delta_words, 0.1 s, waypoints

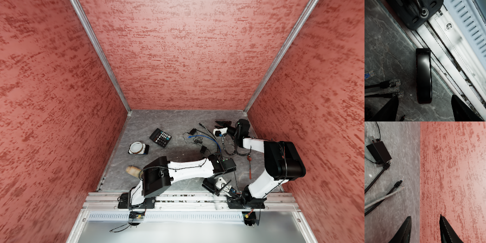R 260 643 506, -65 27 71, 1 -93 37, 35. L 178 714 128, 17 97 -16, -61 -2 -79, 68. Camera 800, 1 77 64, 100 -1 0

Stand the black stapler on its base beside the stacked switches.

R right 0 tipaway 0 open 1 L right 2 down 1 near 3 tipaway 2 cw 2 tipleft 1 open 1
